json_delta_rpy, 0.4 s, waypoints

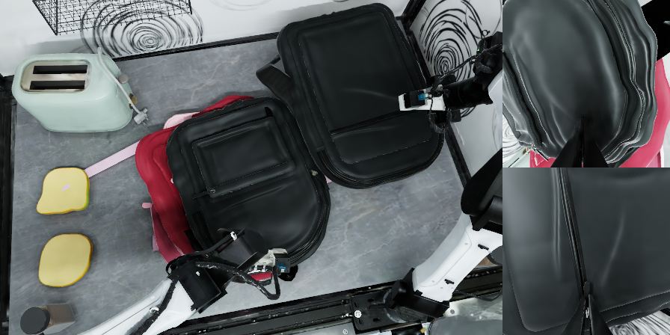R 417 -445 118, 30 35 -89, 95 -5 30, 7. L 188 2 74, 38 -34 -86, -86 22 -47, 0. Camera 76 8 894, 32 -6 -95, -18 -98 0

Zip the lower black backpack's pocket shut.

{"right": {"position": {"x": -5.0, "y": -5.2, "z": -16.0}, "rotation": {"roll": 0.9, "pitch": 3.8, "yaw": -0.9}, "grip": 0.31}, "left": {"position": {"x": -4.6, "y": 11.4, "z": -14.1}, "rotation": {"roll": 2.8, "pitch": 1.4, "yaw": 0.2}, "grip": 0.01}}
